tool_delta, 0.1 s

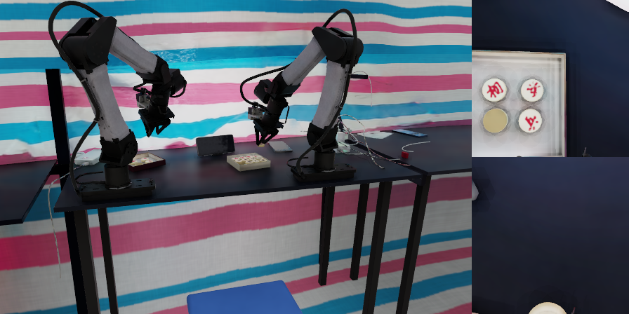R 96 321 1268, -27 89 37, 80 0 60, 24. L -281 260 1151, -30 83 46, 74 -11 67, 31. Camera 377, 0 29 96, 100 0 0

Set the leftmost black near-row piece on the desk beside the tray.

R511502502501505499493 L500500500500500500499
